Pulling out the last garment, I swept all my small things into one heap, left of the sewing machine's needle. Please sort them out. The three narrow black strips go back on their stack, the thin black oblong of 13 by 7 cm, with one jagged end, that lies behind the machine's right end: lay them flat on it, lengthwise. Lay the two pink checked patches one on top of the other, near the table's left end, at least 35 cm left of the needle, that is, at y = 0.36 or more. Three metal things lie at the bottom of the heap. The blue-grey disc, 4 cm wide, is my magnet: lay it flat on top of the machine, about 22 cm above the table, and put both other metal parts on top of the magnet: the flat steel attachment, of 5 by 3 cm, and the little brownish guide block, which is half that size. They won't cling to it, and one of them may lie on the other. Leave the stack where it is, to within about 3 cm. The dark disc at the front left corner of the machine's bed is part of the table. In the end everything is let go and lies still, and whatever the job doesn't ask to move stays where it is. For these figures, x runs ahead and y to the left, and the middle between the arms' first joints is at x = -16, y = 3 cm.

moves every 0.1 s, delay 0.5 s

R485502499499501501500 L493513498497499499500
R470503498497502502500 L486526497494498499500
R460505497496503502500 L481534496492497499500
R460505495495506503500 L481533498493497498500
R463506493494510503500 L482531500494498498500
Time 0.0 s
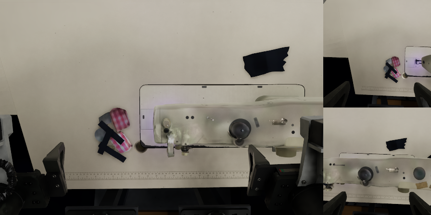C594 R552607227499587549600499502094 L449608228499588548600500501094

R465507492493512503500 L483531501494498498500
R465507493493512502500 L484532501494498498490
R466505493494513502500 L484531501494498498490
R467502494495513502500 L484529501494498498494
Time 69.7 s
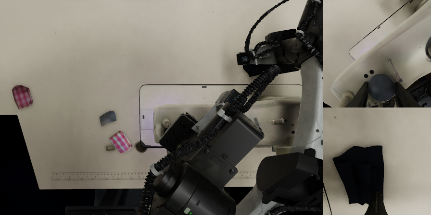C594 R579680277501599511483489598000 L519629232513598517578501438039

L500497500
L500497500
L500497500
L500497500
L500497500
L500497500
R500502501 L500497500501500500514
R500505501 L500497500501500500511
R500507501 L500493499500500500507
R500509501 L499491498
R500510501 L495478496503501502500
R500512501 L489472493506502504500
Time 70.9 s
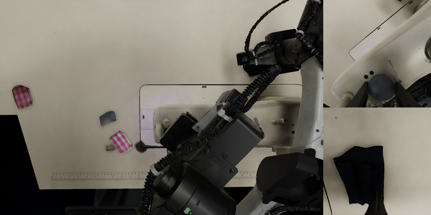C594 R579680277501599511483490598000 L519629232513597518578501437041

R500512501 L485472490507503507500
R500512501 L472475489510503507500
R500511502 L461475487514504507500
R501510502 L451485487513505506500
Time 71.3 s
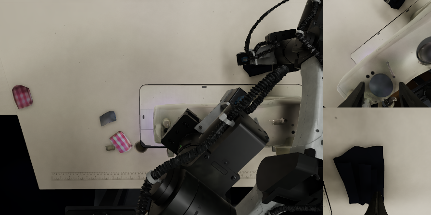C594 R579680277501599511483490598000 L521624234517596523578501437050

R501509503 L449496493511506504500
R501509501 L451512502507506503500
R501509500 L457523506502507502500
R501509498 L465529505499510500500
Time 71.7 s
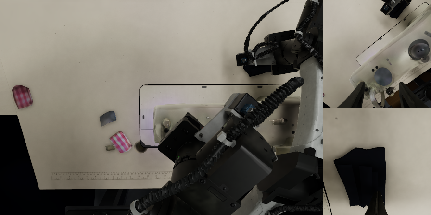C594 R579681277501599510483490598000 L520616234519594529577504436050

R502506498 L470530503498512498500
R502504499 L473531500497513497500
R502503499 L474531498497514497500
R502503499 L476533498496514497500
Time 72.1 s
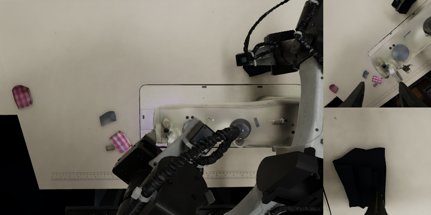C594 R579682277501600510483490598000 L502611229519590539574513434050

R502503499 L478536498495514497500
R502503500 L480538498495514498500
R502503500 L482540497495514498500
R501503501 L483544497494513499500
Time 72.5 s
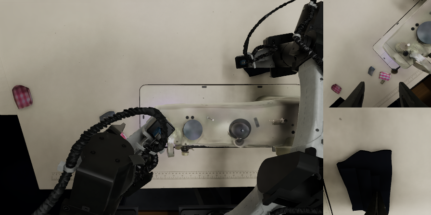C594 R579683275500600509484491598000 L490619230521591536571511430050

R501503502 L484547498494513499500
R501503503 L487550499493512500500
R501503503 L488554500492512501500
R501503503 L490556499492511502500
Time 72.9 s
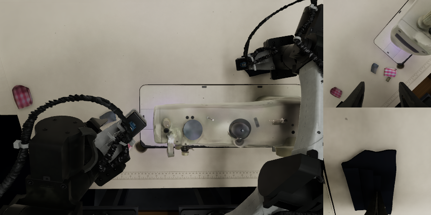C594 R579683274500600509484491598000 L479629231525592530564507423050

R501503503 L490556499492510502500
R501502502 L491556498493509503500
R501502501 L491557498493509503500
R500502500 L494544496494506502500
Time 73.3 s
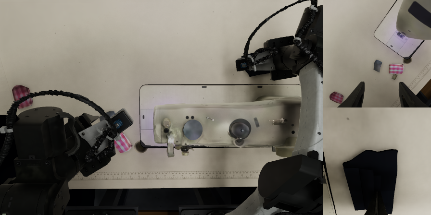C594 R579683274500600509484491598000 L472640231527593525556506418050

R500502500 L494542495494506503500
R500502500 L494540495494505504500
R500502499 L494543492493505504500
R500502499 L494537489492503504500
